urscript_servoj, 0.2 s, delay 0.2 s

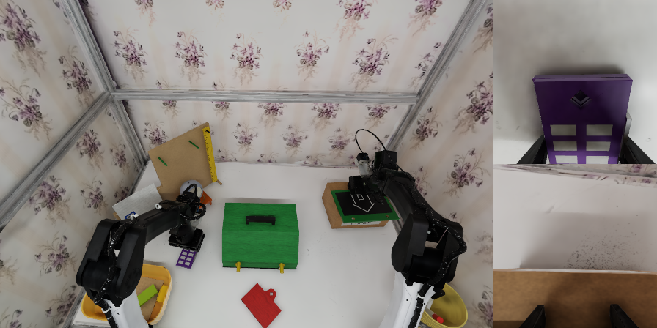R joints -12 124 104 -37 -8 -14, 546 -383 121, 56 6 -82, 11 -99 0, 49. L joints -10 107 65 -46 1 0, 322 244 15, 3 -2 -100, -19 -98 1, 59. Camera -55 17 851, 69 4 -72, 5 -100 -1
servoj([-0.2032, 2.1677, 1.8203, -0.6497, -0.1443, -0.2524]) # right
rq_move(118) # right
servoj([-0.1734, 1.8688, 1.1334, -0.8051, 0.0160, 0.0053]) # left
rq_move(91) # left

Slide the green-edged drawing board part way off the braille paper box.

servoj([-0.2026, 2.1830, 1.8290, -0.6760, -0.1342, -0.2471]) # right
rq_move(116) # right
servoj([-0.1727, 1.8713, 1.1334, -0.8108, 0.0160, 0.0053]) # left
rq_move(190) # left
